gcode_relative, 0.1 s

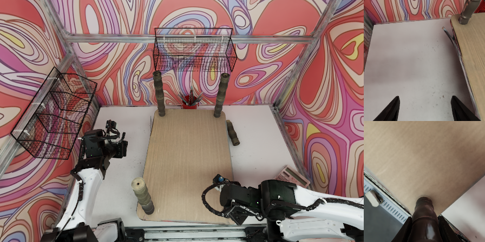R 75 -116 191, 25 21 -94, 68 -73 2, 36. L 342 326 190, 77 -8 -63, -10 -99 0, 65. Camera -112 61 894, 63 -2 -78, -2 -100 1

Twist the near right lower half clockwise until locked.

T1 G91 G1 X-0.1 Y0.2 Z-0.4 A0.0 B0.0 C0.0 S29.9
T2 G91 G1 X0.0 Y0.0 Z0.0 A0.0 B0.0 C0.0 S65.9
